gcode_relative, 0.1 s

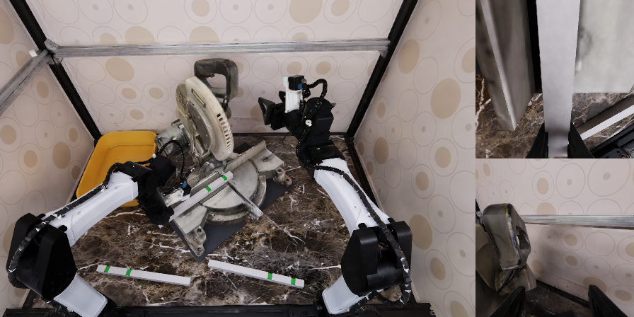R 490 -167 407, 88 47 2, 47 -88 -9, 64. L 266 172 120, 3 -3 -100, -77 -64 0, 20. Camera -129 -65 882, 64 0 -77, -1 -100 -1

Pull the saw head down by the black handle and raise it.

T1 G91 G1 X-2.3 Y8.7 Z11.3 A0.1 B-1.1 C1.7 S64.3
T2 G91 G1 X0.0 Y0.0 Z0.0 A0.0 B0.0 C0.0 S0.0
